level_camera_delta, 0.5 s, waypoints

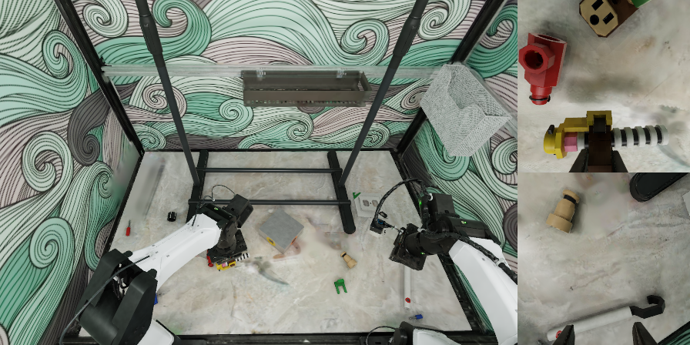R 393 701 285, -8 97 24, 54 -16 83, 40. L -81 759 291, 2 100 6, 93 -5 37, 15. Camera 844, 1 78 63, 100 -1 0

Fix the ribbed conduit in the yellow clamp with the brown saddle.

R500500500500500500501 L449515454497518502485
